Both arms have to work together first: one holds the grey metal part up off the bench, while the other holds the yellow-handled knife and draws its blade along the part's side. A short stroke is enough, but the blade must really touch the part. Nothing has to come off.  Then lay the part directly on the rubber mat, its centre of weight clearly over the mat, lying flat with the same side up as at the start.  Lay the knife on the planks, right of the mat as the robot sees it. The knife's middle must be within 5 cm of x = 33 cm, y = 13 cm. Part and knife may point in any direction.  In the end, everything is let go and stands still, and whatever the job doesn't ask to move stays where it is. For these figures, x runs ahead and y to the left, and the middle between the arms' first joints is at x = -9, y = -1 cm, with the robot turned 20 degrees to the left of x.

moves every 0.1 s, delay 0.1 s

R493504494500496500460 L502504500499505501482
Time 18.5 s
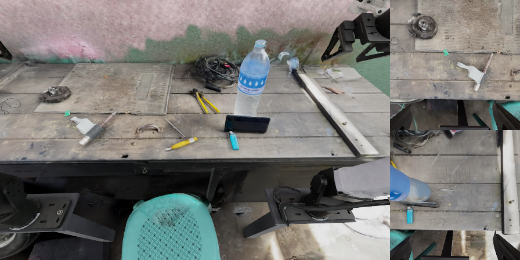C550 R597549353495586551600500509092 L377550346495589546600504502092

R486508489500491499460 L504508501499509502482
R477513481500486499468 L506514501498516503491
R469512477501481498485 L509516502498520503500
R474508481502484499493 L509511502499518503500
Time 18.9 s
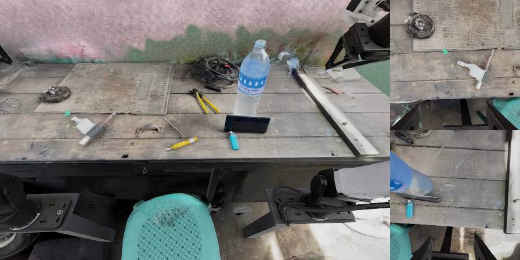C550 R592553348492588547598499520039 L378554346498590544599507492074

R474509482502483499500 L509511502500520503500
R471512480502481500500 L510513502500522503500
R474510483501484500500 L509511501499519502500
R473510482502483500500 L510511502500520502500
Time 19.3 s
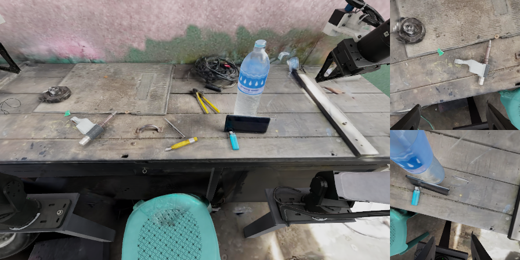C550 R585557343486588545594498534038 L379558346502591542597509476074

R471513480501482500500 L510513503499521503500
R476511482501485500500 L509513502499518502500
R475511482501484500500 L510513503499520502500
R471513480501482500500 L512515503499522502500
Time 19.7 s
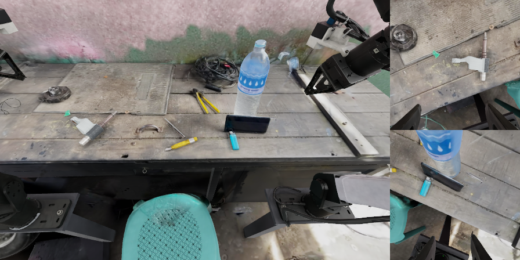C550 R576561337478588542586497552038 L381562347506592539590512459074

R476512483500485500500 L511513503499519502500
R476512482501485500500 L511515503499521502500
R473514481501483499500 L512516504499523503500
R479512484501487499500 L511514503499519502500
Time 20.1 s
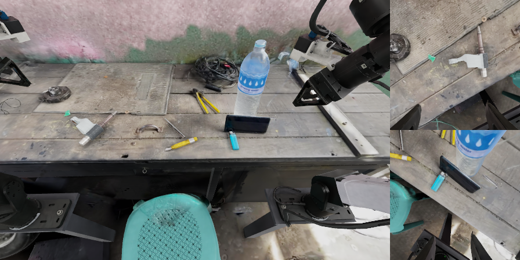C550 R567565331472589537575497566038 L383565347510593536582513444074

R478513488500487499500 L511515503498521502500
R474516489500486499500 L511516503498523502500
R468521488499482499500 L513520503498526502500
R467522490499482498500 L514522503498528503500
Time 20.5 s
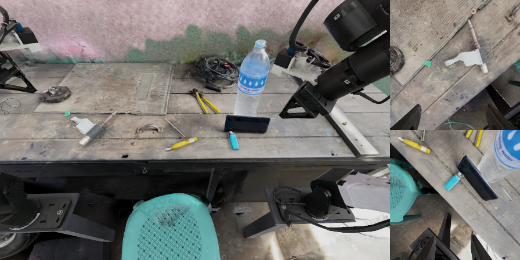C550 R558570327466589530560496580038 L385570348513594531569514429074

R466522496499481498500 L514521502498528503500
R465525500499480497500 L514520502498529503500
R465526504498479497500 L513520502498528503500
R465526505498478497500 L513520503498528503500
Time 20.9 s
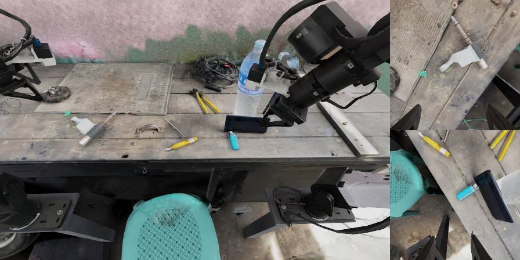C550 R544578328462590521540495592038 L388577349517596523544513411074

R475518503499483498500 L510515502499521502500
R475517502499482499500 L509515502499521502500
R470517505499480500500 L509516501498522503500
R475515503498483500500 L508514501498518502500
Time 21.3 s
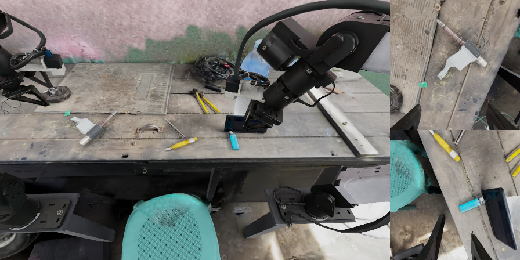C550 R535585331462592513523495597038 L391582349519597517524512404074

R472514504499481500500 L507517501498519503500
R466510508500479502500 L507517501498521503500
R469507507500483503500 L507515500498518503500
R468508508500482503500 L507517500498519503500
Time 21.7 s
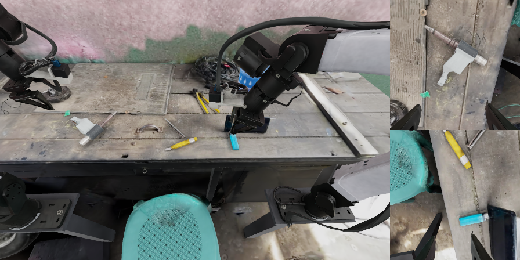C550 R527592333464593503506499600038 L393586350518598511506510401074

R463507509501479503500 L507518501498521503500
R467505508501482503500 L506515500498517503500
R467509508500481503500 L506517500498519503500
R464508510501480503500 L507517500498521503500
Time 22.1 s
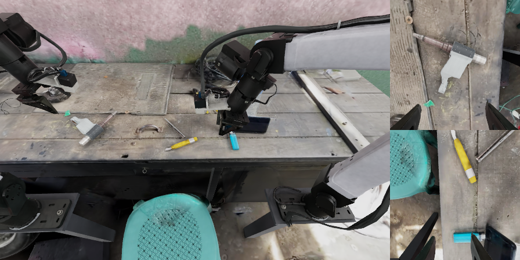C550 R520597336465594497492500600038 L394590351517598507491509401074

R468506508501483504500 L506515500498518503500
R469508506500482503500 L506516499497518503500
R469506507500483504500 L506515500498517503500
R468507508500483503500 L506515500498517503500
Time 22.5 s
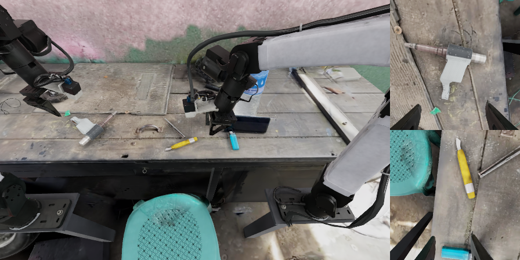C550 R511601339466594492476500597038 L396594351515599503473507404074

R478505502499487502500 L504512499498513502500
R481502501499489502500 L503511498498511502500
R481501502499490503500 L503510499498510502500
R480502502499490503500 L504510499498510501500
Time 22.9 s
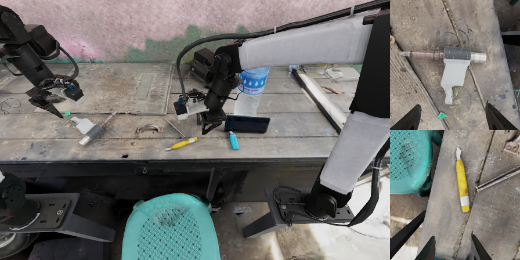C550 R504604342467594487464500593038 L397597351513599499461504408074

R483504500499491502500 L503510499498509501500
R484502499499492502500 L503508499499508501500
R485501499499492502500 L503508499498507501500
R485501499499493502500 L503508498498507501500
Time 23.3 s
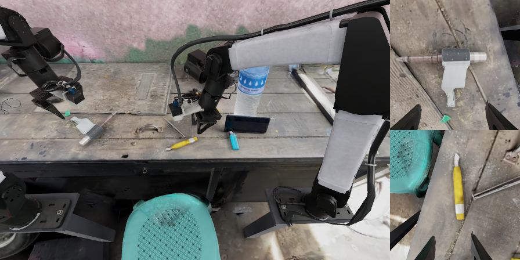C550 R501606343468594485457500590038 L398598352512599498454503411074

R486502499499493502500 L503509499498507501500
R488501498498494502500 L503507499499506501500
R490500498498496502500 L502506499499504500500
R491498497498497502500 L501505498498503500500
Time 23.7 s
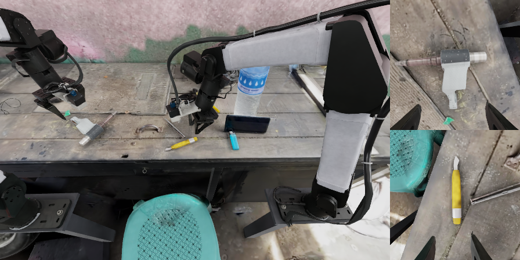C550 R499607344469594484454500589038 L398599352511599497450503413074

R492497497499498502500 L501505498
R492498497499498502500 L501505498
R493498497499498502500 L501504499
R493498497498498502500 L501504498
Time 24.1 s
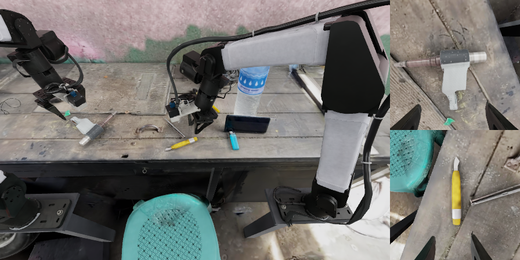C550 R499607344469594483453500588038 L398599352511599496450502414074

R493498497498498502500 L501504498
R493498497499498502500 L501503498
R493498497499498502500 L501503498
R494498497 L501504499
R494499497 L501504499
R494499497 L501503499
R494499497 L501503498
R494499496 L501503499
R494499496 L501503499
R494499496 L501503499
R494499496 L501503499
R494499496 L501503499
R495499497 L501503499
R496499499 L501502499
R498499500 L501502499
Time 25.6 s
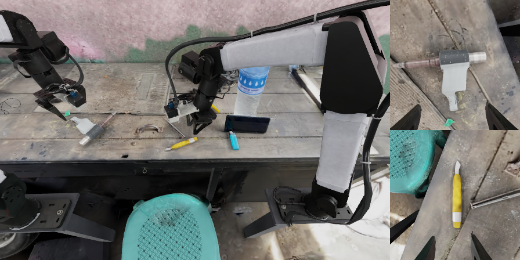C550 R498607343468593482452500588038 L399600352511599496449502414074

R498499500
hold
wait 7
L497511502501499500500
L495522504501498500500
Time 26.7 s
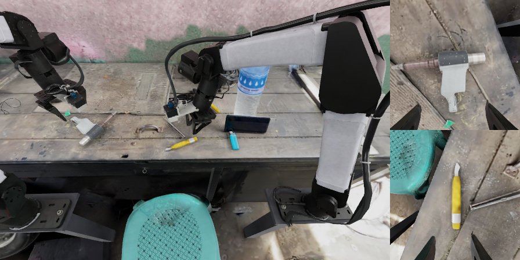C550 R497607343468593482452500587038 L399601352511599496448502414074

L493532503499497500500
L492535502498496500500
L491533502498496500500
L492520501499496500500
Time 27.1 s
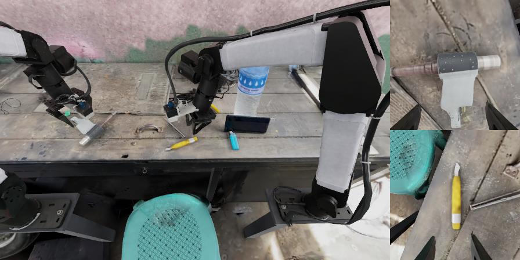C550 R497607343468593482452500587038 L398613353511599496449502414074

L494515500500497500500
L496514500
L497515499
L497514498
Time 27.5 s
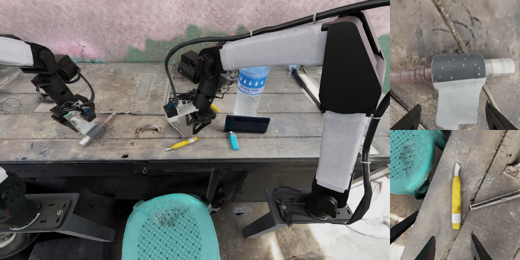C550 R497607343468593482452500587038 L398619353511599496450502414074

L497511499
L498509500
L498508500
L498508501
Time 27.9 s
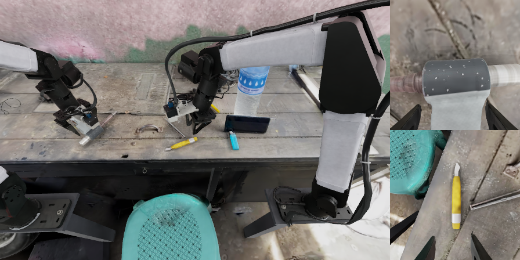C550 R497607343468593482452500587038 L398622353511599496450502414074

L498508500
L498506500
L499503500
L498501501
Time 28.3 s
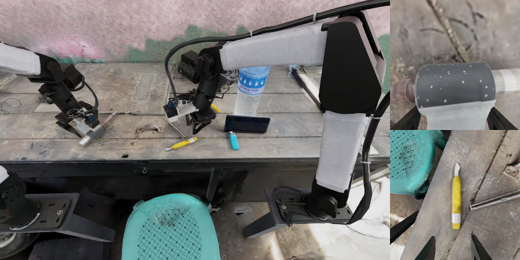C550 R497607343468593482452500587038 L398625353511599496450502414074

L498500501
L498500501
hold
L498500501
L498500502
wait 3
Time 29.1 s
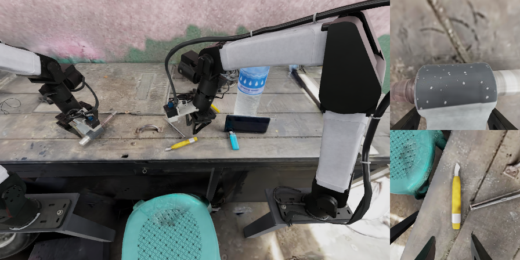C550 R497607343468593482452500587038 L398625353511599496450502413074

hold
hold
hold
hold
hold
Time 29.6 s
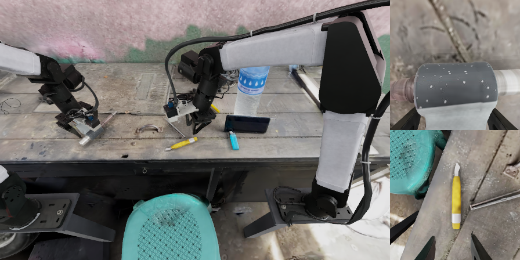C550 R497607343468593482451500587038 L397625353511599496451501413074

hold
hold
L500499501500500500460
L500499501500500500460
L501499501500500500460
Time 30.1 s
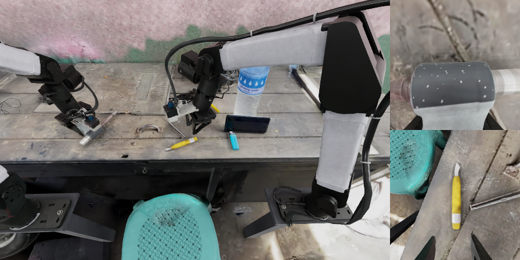C550 R497607343468593482451500587038 L397625352510599495452501413053

L501499501500500500460
L501499502500500500460
L501499502
L501499502
R500502500 L503486501
R499505500499500501500 L504473500
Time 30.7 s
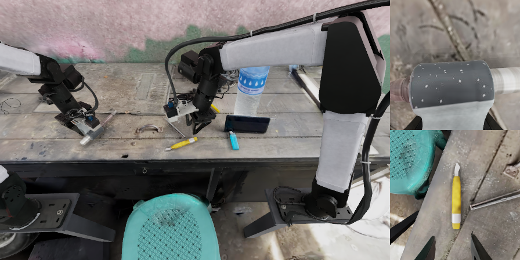C550 R497607343468593482451500587038 L397625352510599495452501412052

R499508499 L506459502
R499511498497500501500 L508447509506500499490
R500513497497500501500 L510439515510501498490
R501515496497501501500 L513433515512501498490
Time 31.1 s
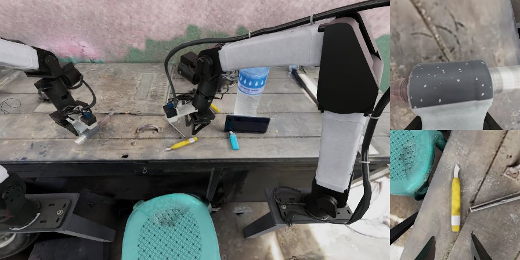C550 R496608343467592481451500587038 L397617349509599486453492412052

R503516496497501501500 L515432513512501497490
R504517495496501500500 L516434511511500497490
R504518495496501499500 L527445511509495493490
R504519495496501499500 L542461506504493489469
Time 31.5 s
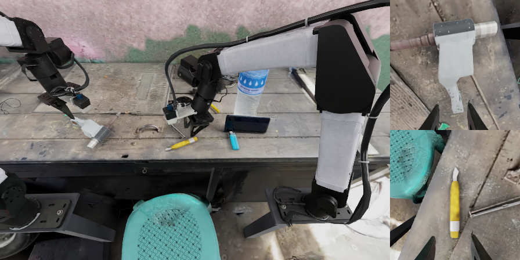C550 R495610343465591480451500587038 L400599352510599494454499411013

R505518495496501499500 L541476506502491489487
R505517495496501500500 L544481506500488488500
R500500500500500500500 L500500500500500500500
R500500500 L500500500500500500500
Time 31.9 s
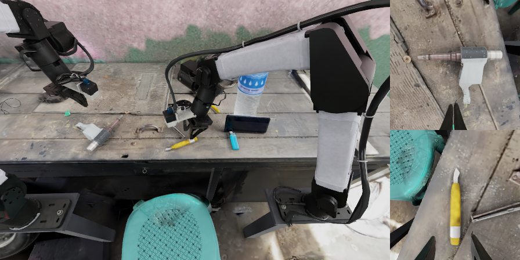C550 R494613342464591479451501587038 L409594355518598497461504408000

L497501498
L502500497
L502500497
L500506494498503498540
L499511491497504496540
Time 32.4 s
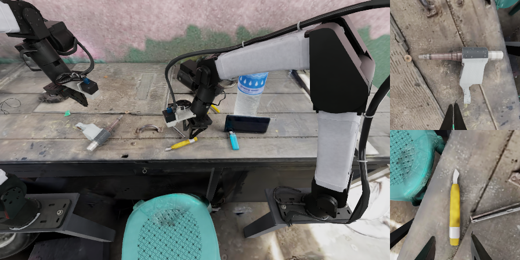C550 R494613342464591479451501587038 L409595355517598497462504408016

L497520485495505493540
L496525483494506491535
L496527481494507489525
L497527480494508487508
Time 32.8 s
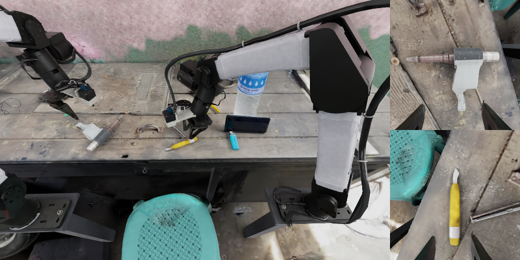C550 R494613342464591479451500587038 L406602351523597491460501408073

L500529481495509488500
L502530483496508489500
L505529487497507491500
L506525490498505493500
